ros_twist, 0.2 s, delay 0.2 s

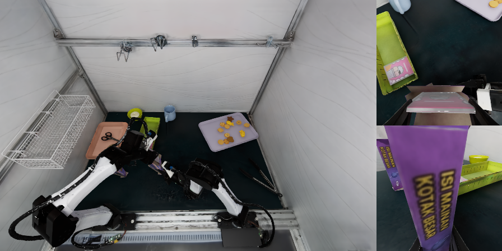R 264 97 46, 54 83 -12, 84 -54 -1, 26. L 288 133 205, 52 -34 -78, -55 -83 -1, 72. Camera -125 -41 927, 63 -2 -78, -2 -100 1

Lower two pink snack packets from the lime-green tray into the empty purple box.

right_twist: {linear: {x: 0.000, y: 0.000, z: 0.000}, angular: {x: 0.00, y: 0.00, z: 0.00}}
right_gripper: {position: 0.021}
left_twist: {linear: {x: 0.000, y: 0.004, z: -0.032}, angular: {x: 0.00, y: 0.00, z: 0.00}}
left_gripper: {position: 0.068}
